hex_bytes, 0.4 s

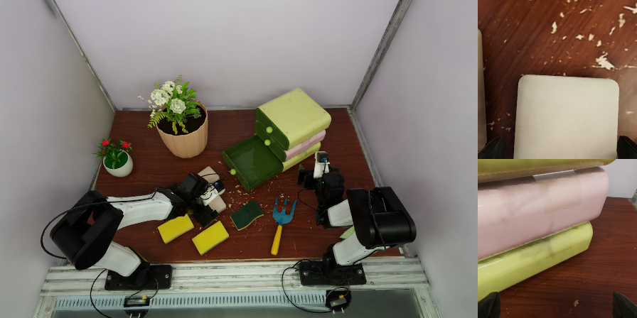R 272 827 519, -2 34 94, 100 -4 3, 89. L -118 894 390, 34 88 34, 61 7 -79, 87. Camera 920, -1 83 56, 100 1 0

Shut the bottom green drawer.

800800800800800800000A7E7BC74B742A4281A0D0
